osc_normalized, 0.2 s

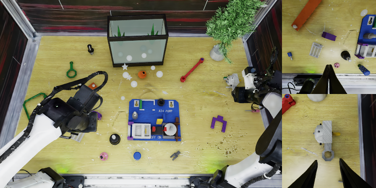R 381 -458 50, 50 3 -86, 3 -100 -1, 54. L 209 185 136, 18 0 -98, 0 -100 0, 0. Camera 4 -5 857, 42 -1 -91, 0 -100 1

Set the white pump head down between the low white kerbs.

[0.019, -0.010, -0.043, 0.000, 0.000, 0.000, -0.21, 0.000, 0.000, 0.000, 0.000, 0.000, 0.000, 1.00]
